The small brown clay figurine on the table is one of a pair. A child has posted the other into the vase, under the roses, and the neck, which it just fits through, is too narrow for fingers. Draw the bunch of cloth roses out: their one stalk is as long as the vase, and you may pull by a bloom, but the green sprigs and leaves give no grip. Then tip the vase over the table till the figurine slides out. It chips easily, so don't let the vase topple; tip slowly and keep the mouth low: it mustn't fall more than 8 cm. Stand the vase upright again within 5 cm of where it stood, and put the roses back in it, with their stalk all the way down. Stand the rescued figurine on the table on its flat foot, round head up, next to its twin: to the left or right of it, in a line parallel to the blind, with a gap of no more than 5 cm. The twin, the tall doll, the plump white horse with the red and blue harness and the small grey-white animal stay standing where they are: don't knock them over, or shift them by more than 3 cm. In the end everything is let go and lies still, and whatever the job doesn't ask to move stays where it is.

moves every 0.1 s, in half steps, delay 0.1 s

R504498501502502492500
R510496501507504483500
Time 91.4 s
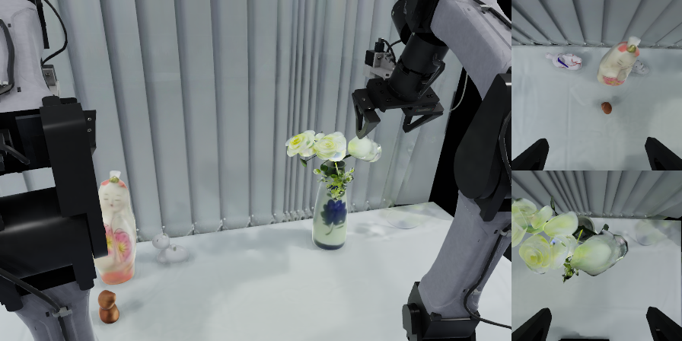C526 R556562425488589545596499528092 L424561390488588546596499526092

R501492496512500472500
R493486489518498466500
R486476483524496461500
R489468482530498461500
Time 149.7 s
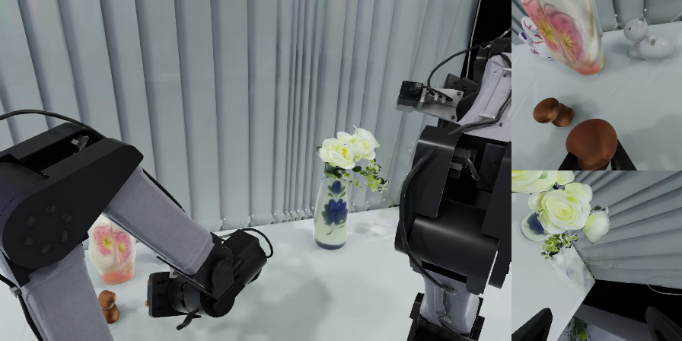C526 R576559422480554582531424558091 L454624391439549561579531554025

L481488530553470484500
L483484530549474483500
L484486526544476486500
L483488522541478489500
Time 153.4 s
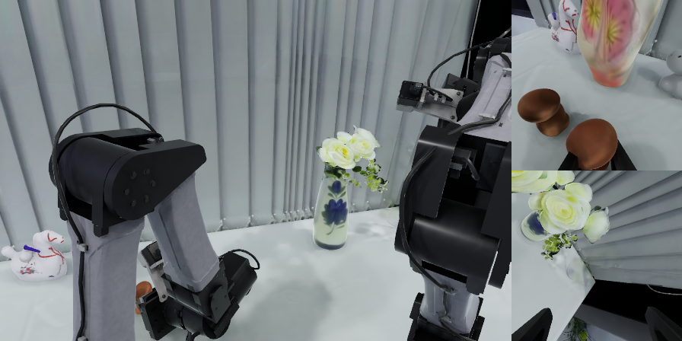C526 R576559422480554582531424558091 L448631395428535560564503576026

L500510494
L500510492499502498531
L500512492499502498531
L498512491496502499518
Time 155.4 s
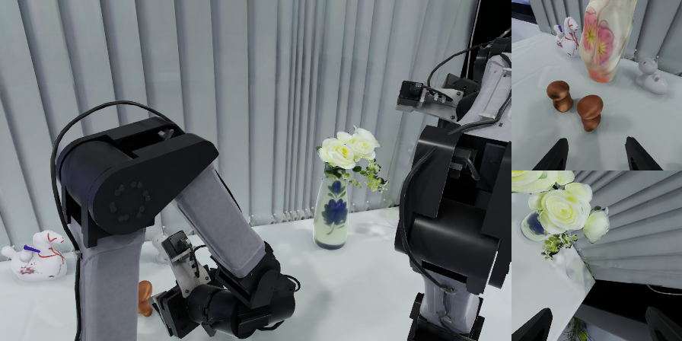C526 R576559422480554582531424558091 L459620387429534562566500575055

L494478492
L497478495
L497480495
L499482498
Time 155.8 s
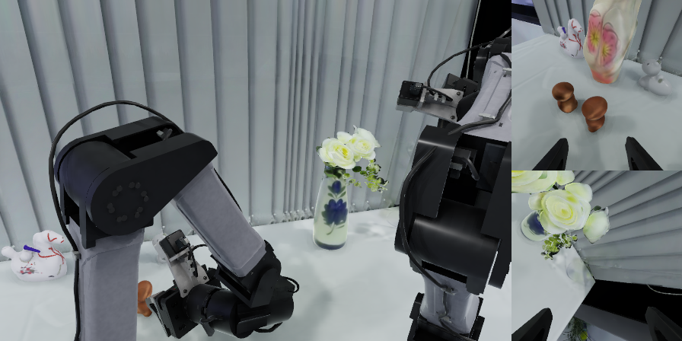C526 R576559422480554582531424558091 L459618386429534561565500576055

L497488497
L497494497
L497498497
hold
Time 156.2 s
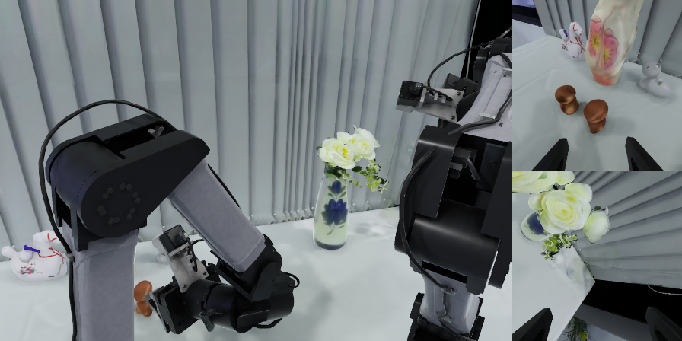C526 R576559422480554582531424558091 L459617386428535560565502576055

hold
hold
hold
hold
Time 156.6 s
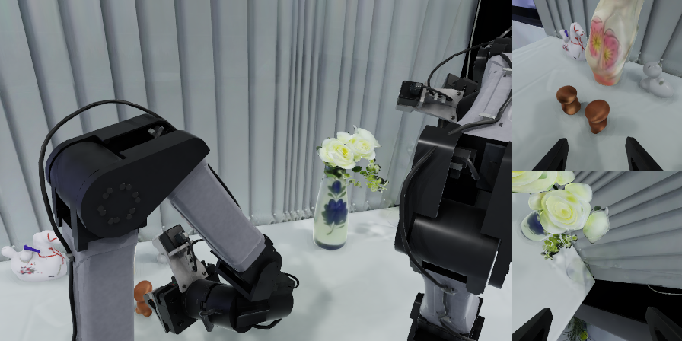C526 R576559422480554582531424558091 L458617386428535560565502576055

hold
hold
hold
hold
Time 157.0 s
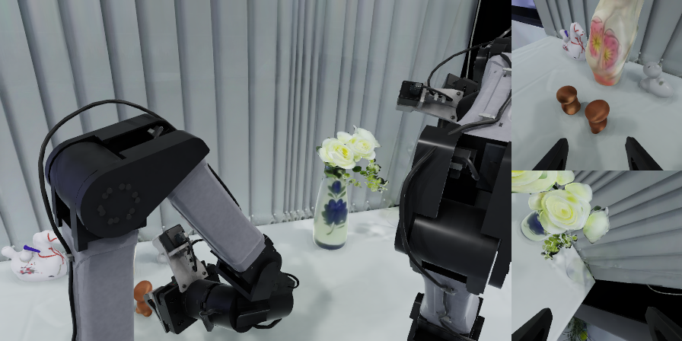C526 R576559422480554582531424558091 L458617386428535560565502576055

hold
hold
hold
hold
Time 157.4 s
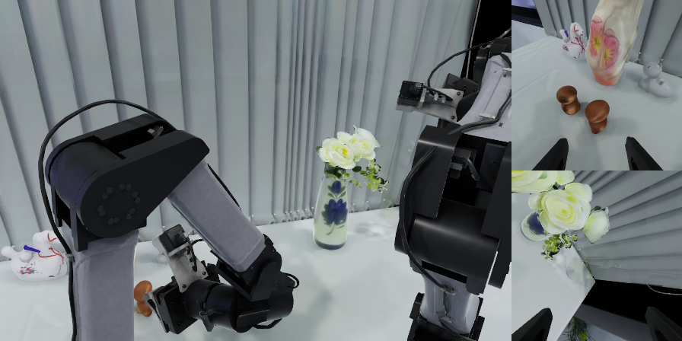C526 R576559422480554582531424558091 L458617386428535560565502576055

hold
hold
hold
hold
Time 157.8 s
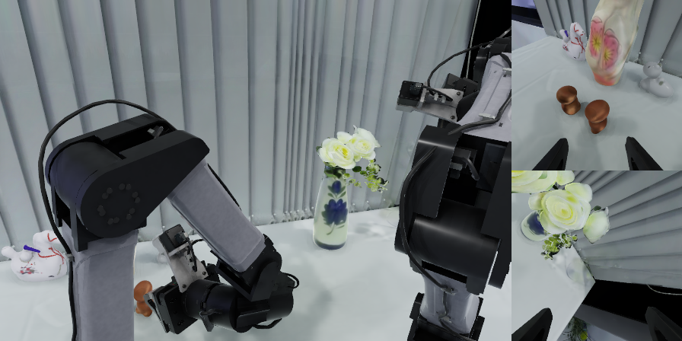C526 R576559422480554582531424558091 L458617386428535560565502576055

done
